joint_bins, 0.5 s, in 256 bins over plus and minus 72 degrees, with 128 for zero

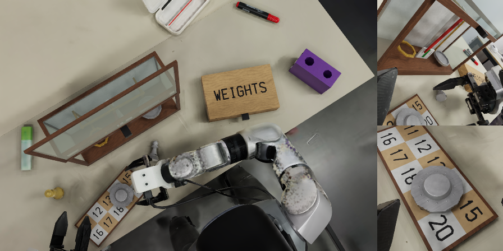R joints -57 -20 57 -12 50 45 -2, 232 130 59, 22 81 -55, 97 -25 2, 78. L joints -1 45 58 -9 -49 76 -70, 231 260 171, 74 -67 -9, -46 -60 66, 79. Camera 151 26 952, 15 -10 -98, -54 -84 0

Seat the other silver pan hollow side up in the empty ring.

120 131 131 137 126 126 143 246 128 128 128 128 128 128 128 247
